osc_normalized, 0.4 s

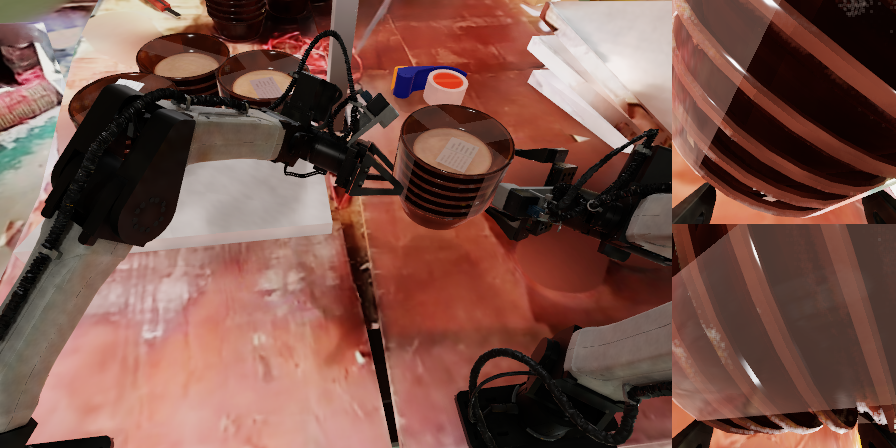R 306 -339 136, 78 56 -28, 45 -19 87, 91. L 343 -186 108, -43 -88 -19, -80 28 52, 92. Camera -88 -3 554, 61 -13 -78, -13 -99 7

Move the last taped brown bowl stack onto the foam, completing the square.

[-0.011, 0.354, 0.060, 0.038, -0.082, 0.253, -0.94, -0.063, 0.306, 0.087, -0.051, -0.013, 0.116, -0.96]
